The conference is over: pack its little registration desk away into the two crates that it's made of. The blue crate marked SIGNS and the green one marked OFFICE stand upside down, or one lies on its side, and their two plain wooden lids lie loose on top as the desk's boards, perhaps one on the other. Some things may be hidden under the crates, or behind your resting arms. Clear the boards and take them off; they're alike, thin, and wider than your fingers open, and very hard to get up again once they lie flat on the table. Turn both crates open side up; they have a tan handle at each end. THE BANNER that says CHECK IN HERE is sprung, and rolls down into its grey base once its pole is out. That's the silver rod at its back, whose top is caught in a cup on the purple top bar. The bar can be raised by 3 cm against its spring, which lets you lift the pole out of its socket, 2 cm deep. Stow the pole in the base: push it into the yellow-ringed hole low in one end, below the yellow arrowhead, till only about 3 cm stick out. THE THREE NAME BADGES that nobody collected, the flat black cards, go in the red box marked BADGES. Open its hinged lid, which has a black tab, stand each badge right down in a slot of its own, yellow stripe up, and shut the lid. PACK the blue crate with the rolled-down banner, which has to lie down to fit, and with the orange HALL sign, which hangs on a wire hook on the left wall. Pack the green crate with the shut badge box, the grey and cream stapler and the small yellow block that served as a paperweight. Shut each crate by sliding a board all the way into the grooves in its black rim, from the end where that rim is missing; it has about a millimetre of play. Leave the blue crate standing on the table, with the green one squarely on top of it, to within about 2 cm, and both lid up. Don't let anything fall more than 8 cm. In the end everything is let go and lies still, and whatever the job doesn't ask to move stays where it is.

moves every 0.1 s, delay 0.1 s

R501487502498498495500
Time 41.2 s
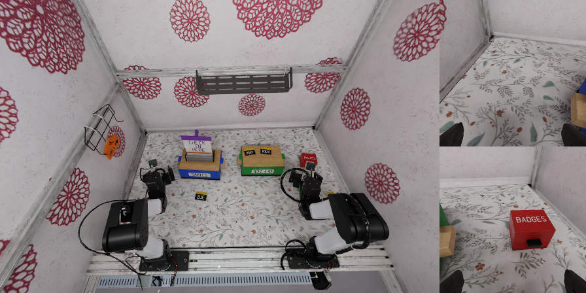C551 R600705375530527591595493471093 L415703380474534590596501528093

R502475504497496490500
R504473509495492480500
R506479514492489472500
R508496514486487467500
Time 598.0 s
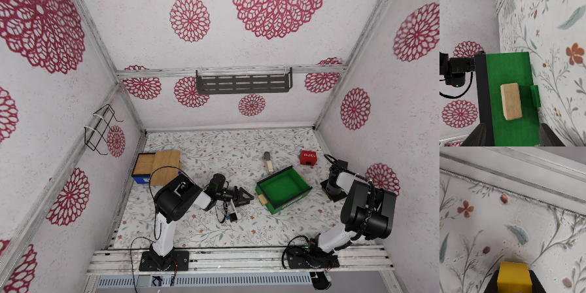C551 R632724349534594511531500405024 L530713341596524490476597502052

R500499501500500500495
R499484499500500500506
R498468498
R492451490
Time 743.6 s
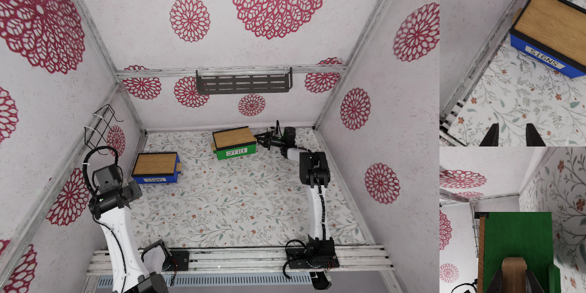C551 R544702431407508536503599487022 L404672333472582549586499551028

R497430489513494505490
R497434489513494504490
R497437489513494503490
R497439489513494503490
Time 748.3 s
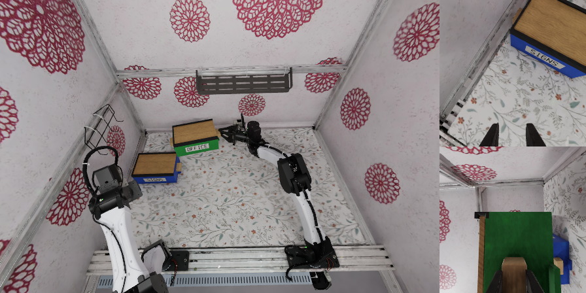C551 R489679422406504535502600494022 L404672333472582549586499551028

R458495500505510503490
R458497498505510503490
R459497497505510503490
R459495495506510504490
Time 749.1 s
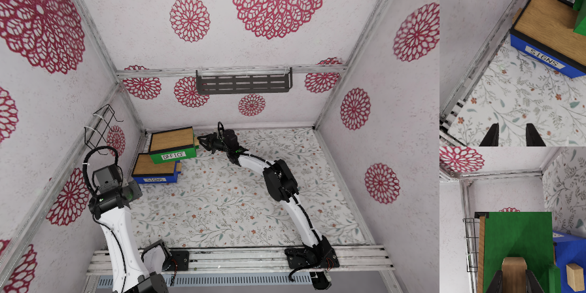C551 R462683410409510541506599490022 L404672333472582549586499551028

R462482488509509507490
R463482487509510508490
R463482486510510508490
R467482486510509509490
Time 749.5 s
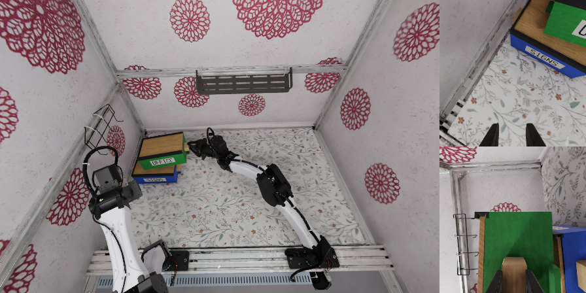C551 R450685402410511543508599490022 L404672333472582549586499551028

R471480488509509509490
R477478492510509510490
R486476500509508510490
R489476503510508510490
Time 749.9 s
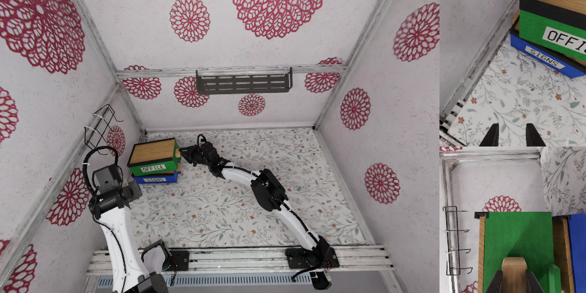C551 R441687395411513545509599490022 L404672333472582549586499551028

R490474503510507511490
R489475502510507511490
R489475501510507511490
R487475498510506511490
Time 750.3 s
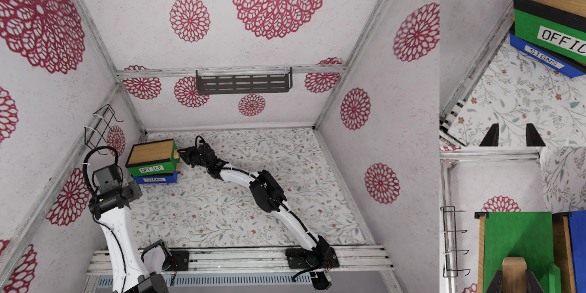C551 R440687395412513547509599490022 L404672333472582549586499551028

R486476497509506511490
R486476496509505511490
R485477495509505511490
R488477496509504510490
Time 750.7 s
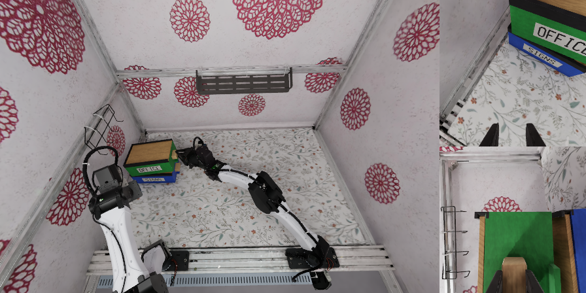C551 R437687393413512548509599491022 L404672333472582549586499551028

R492477500509504510490
R495477503509504510490
R496477505509505510490
R496477505509505510490
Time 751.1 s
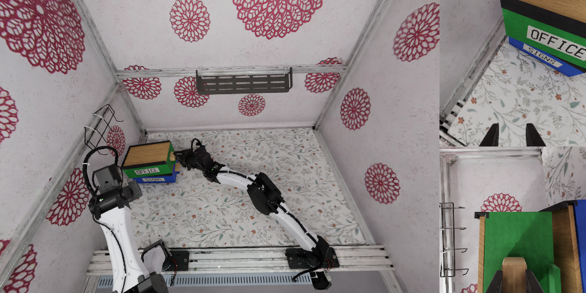C551 R436687392413512548509599491022 L404672333472582549586499551028

R497477506509505510490
R497477506509505510490
R497477505509505510490
R497477506509505510490
R497477506509505510490
R497477505509505510490
R497477506509505510490
R497477506509505510490
R497477506509505510490
R497477506509505510490
R497477506509505510490
R497477505509504510490
R498476503508503510490
R499475502508502509490
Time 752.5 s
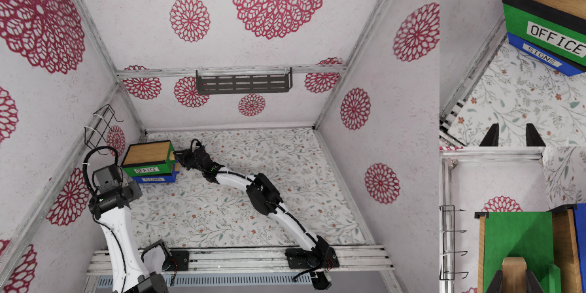C551 R435688393414511550508599492022 L404672333472582549586499551028

R499475501507501509490
R499475501507501509490
R499475501507501509490
R499474501507501509490
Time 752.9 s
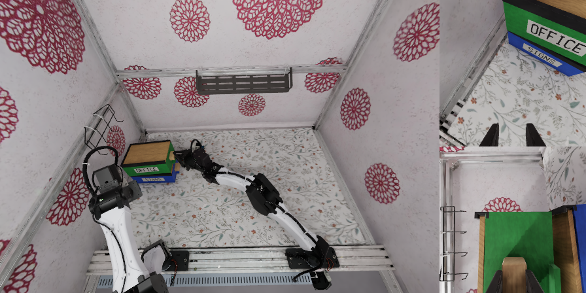C551 R435688393415511551508599492022 L404672333472582549586499551028

R499475501507501509490
R500475501507500509490
R500475500507500509490
R500474500507500509490
R500475500507500508490
R500475500507500508490
R500475500507500508490
R500475500507500508490
R500475500507500509490
R500475500507500508490
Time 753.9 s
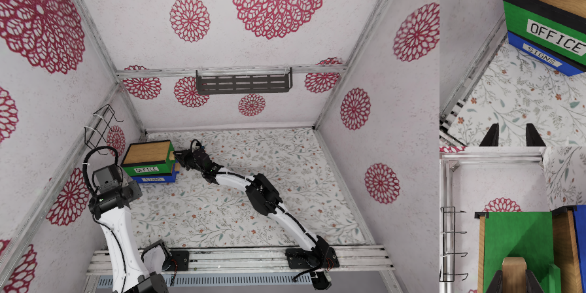C551 R435688393415510551507599493022 L404672333472582549586499551028

R499476500507500508490
R499478500506500507490
R500479500506500507490
R499479499505500507490
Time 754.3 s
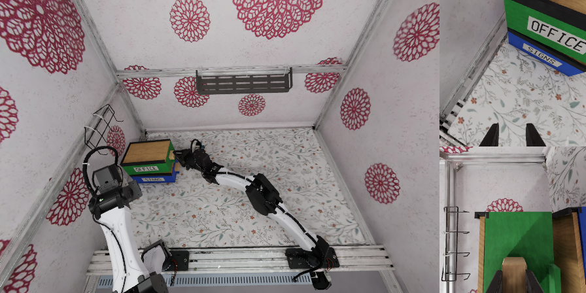C551 R435687394415508552506600494022 L404672333472582549586499551028

R499479499505499507490
R499479499505499507490
R499479499505499507490
R499479499505499507490
R499480499505499507490
R499480499505499507490
R499483499504499506490
R499486499503499505490
R499488499503499504490
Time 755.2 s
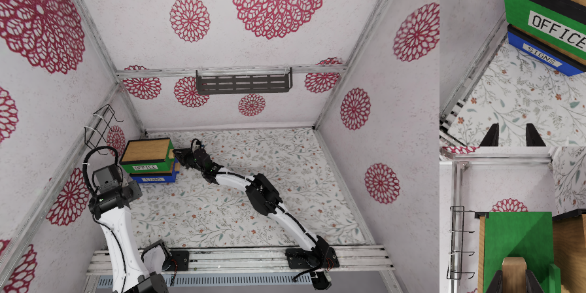C551 R435685394415505552504600496022 L404672333472582549586499551028

R499489499503499504490
R499489499503499504490
R500496500503500504490
R500503500503500504490
R500510501503501504490
R501516501502501503490
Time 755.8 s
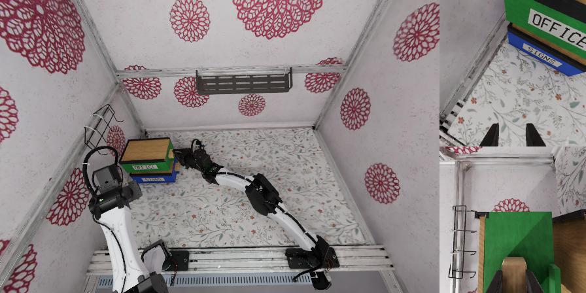C551 R435685394415502552501600498022 L404672333472582549586499551028

R501515500
R502515500
R502514499501502502490
R502513499
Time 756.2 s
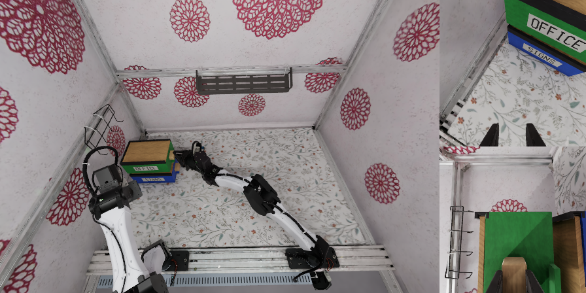C551 R435688394415502553501600498022 L404672333472582549586499551028

R502514499
R502515499
R502514499
R502514499
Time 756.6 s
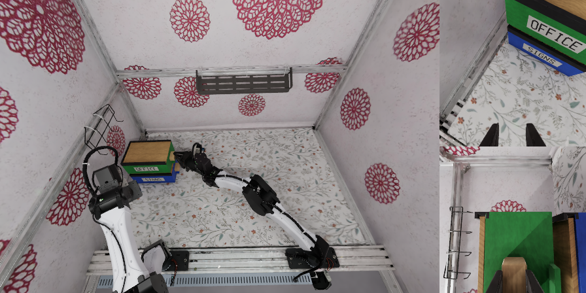C551 R435691394415500553500600499022 L404672333472582549586499551028

R502515499
R502514499
R502512499
R502510499
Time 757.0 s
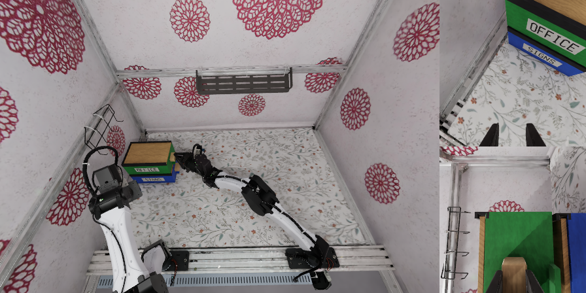C551 R435692394415500553499600499022 L404672333472582549586499551028

R502509499
R502509498
R502509499
R502509499
R503509499
R502509498
R502509499499501500532
R502509499499501500532
R502512499499501499525
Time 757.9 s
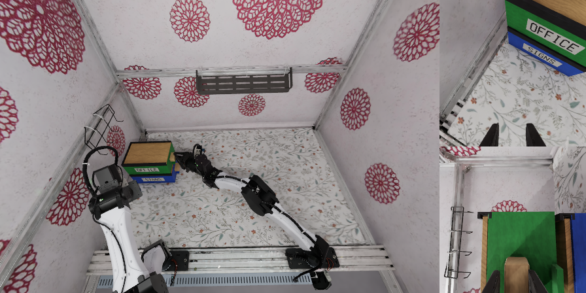C551 R435688394416493554493600502052 L404672333472582549586499551028

R501526499496500493500
R501533500494501490500
R501537501494501488500
R501538502493501488500
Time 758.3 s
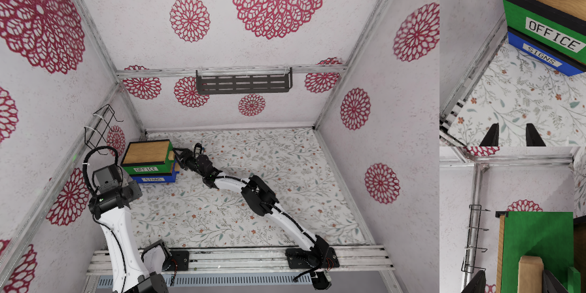C551 R435685394416487553488599505053 L404672333472582549586499551028

R501538502493501488500
R501538502493501488500
R501539502493501488500
R501539502493501488500
R501539502493501488500
R501539502493501488500
R501539502493501487500
R501539502493501488500
R501537502493501488500
R501536502494501488500
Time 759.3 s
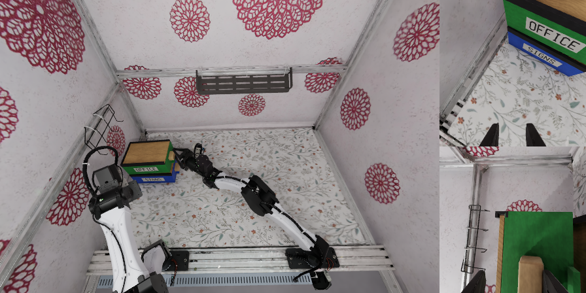C551 R435685394416488553488599504053 L404672333472582549586499551028

R500536501494501488500
R501535502494501488500
R501536502494501488500
R501536502494501488500
R501536502494501488500
R501535502494500488500
R500535501494500488500
R500532501494500489500
R500527501495500491500
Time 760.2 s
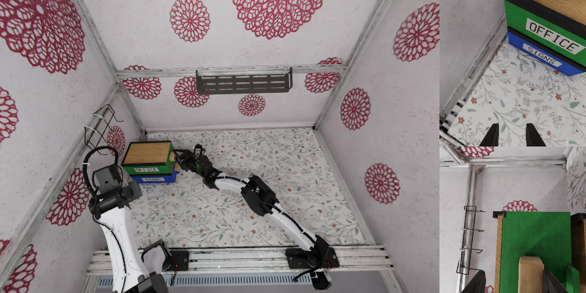C551 R435688394416491554491600503053 L404672333472582549586499551028

R500525501496500491500
R500525501496500491500
R500525501496500491500
R500525501496500491500
R500525501496500491500
R500523500496500492500
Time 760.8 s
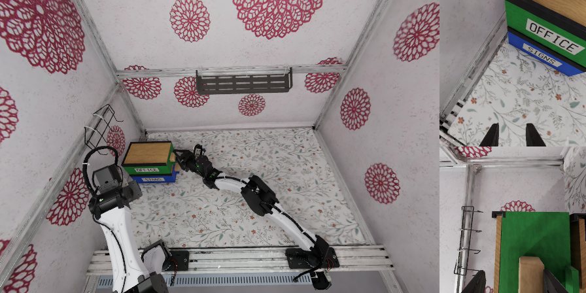C551 R435690394416493554493600502053 L404672333472582549586499551028

R500518500496500494500
R500518500496500494500
R500518500496500494500
R500518500496500494500
R500518500496500494500
R500518500496500494500
R500518500496500495500
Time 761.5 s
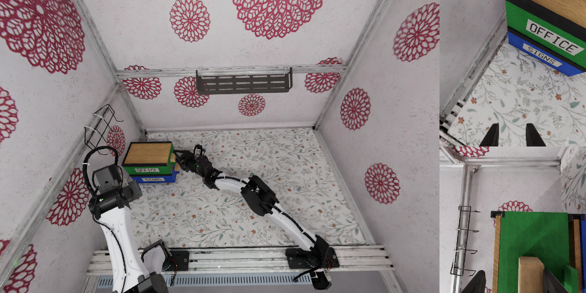C551 R435691394416495554495600502053 L404672333472582549586499551028

R500515500496500496500
R500509500497500497500
R500506500
R508506495
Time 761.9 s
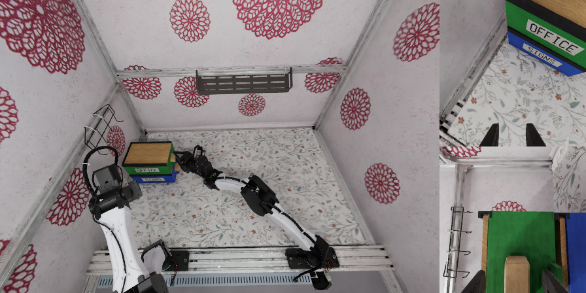C551 R436694394416498554498600500053 L404672333472582549586499551028

R516505490
R524502485
R526492484
R526484483503499504500
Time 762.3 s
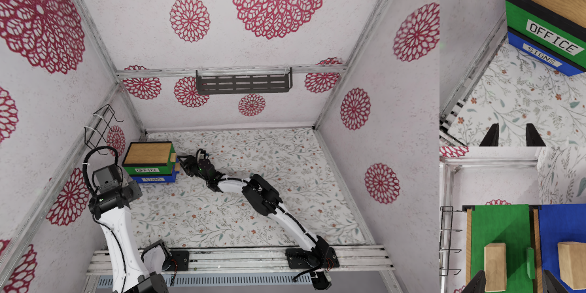C551 R442699389416505554503600496053 L404672333472582549586499551028

R524481484503499505500
R522482488503499505500
R514485494503500504500
R512489496502500503500
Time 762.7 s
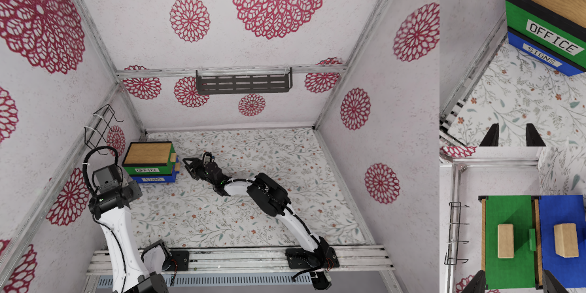C551 R449694384416502554501600498053 L404672333472582549586499551028

R511493496
R512496495
R510495497
R509494497
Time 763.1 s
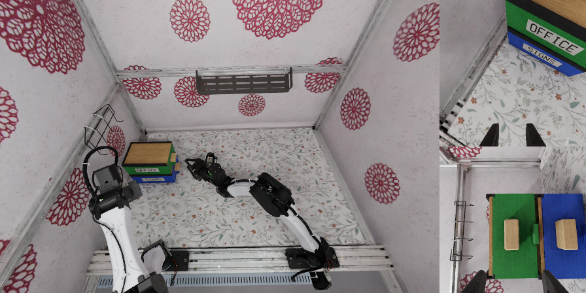C551 R452693382416502554501600498053 L404672333472582549586499551028

R509495497
R509496497
R508496498
R506496500
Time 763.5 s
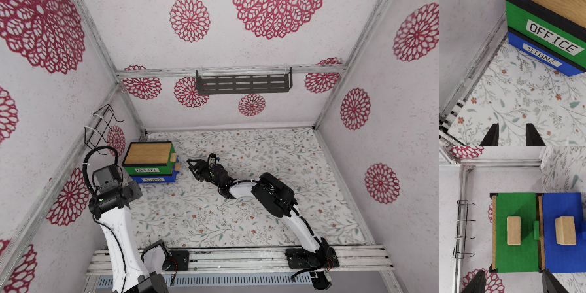C551 R454693381416501555501600498053 L404672333472582549586499551028

R504497501
R502498501
hold
hold
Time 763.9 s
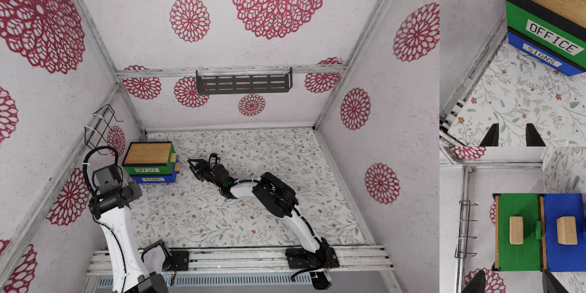C551 R455692381416501555500600499053 L404672333472582549586499551028

hold
hold
hold
hold
